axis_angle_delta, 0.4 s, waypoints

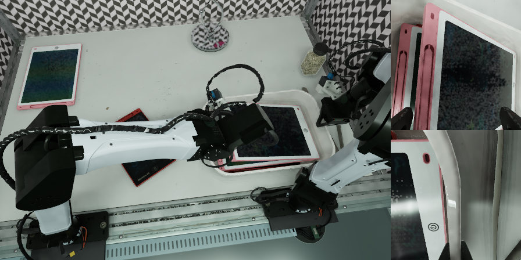R 198 -420 62, 2 22 -98, -1 -98 -22, 7. L 179 -154 120, 51 -38 -77, 8 -87 49, 82. Camera -109 -5 704, 46 -6 -89, -13 -99 0

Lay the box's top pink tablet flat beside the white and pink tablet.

right position: -1.6 0.6 -0.9; rotation: 0.31 0.95 0.03 4.1; gripper: 0.0
left position: 0.1 -0.7 2.9; rotation: -0.99 0.11 -0.05 16.7; gripper: 7.4
